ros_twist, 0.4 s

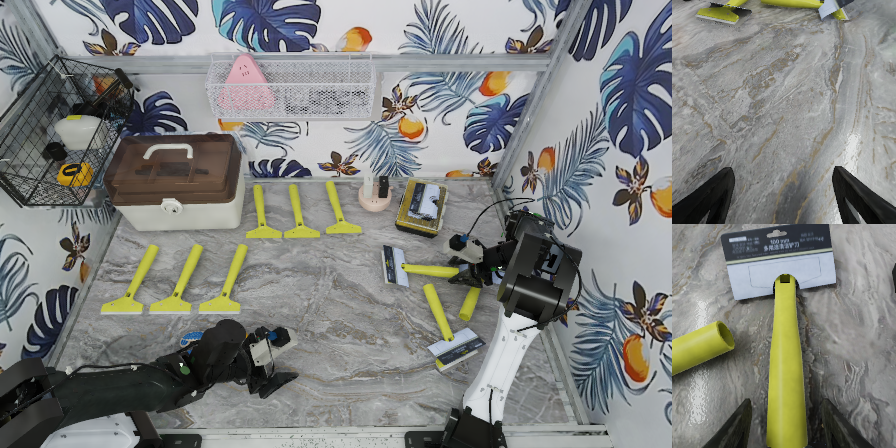R 400 -372 23, 13 69 -71, 98 -18 0, 54. L 169 38 50, 30 -75 -59, -93 -38 1, 77. Camera -128 -61 883, 62 -1 -78, -1 -100 0

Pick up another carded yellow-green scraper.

right_twist: {linear: {x: 0.000, y: -0.001, z: 0.001}, angular: {x: -0.01, y: -0.01, z: 0.00}}
right_gripper: {position: 0.050}
left_twist: {linear: {x: 0.000, y: 0.000, z: 0.000}, angular: {x: 0.00, y: 0.00, z: 0.00}}
left_gripper: {position: 0.078}
